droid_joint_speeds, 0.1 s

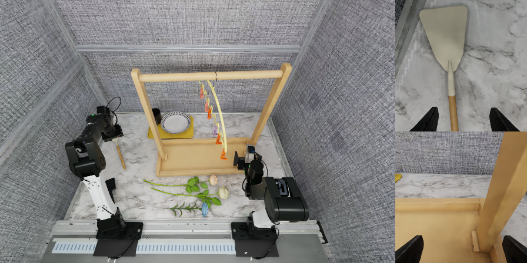R joints -1 87 11 62 0 -1, 357 -306 103, 97 -1 -23, 0 -100 3, 92. L joints 16 126 107 -54 -2 -10, 480 443 80, 28 12 -95, 43 -90 2, 59. Camera -124 -51 892, 62 0 -78, 0 -100 0

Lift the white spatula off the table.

[0.00, 0.00, 0.00, 0.00, 0.00, 0.00, 0.00, 0.06, 0.30, 0.50, -0.44, 0.00, -0.05, 0.45]
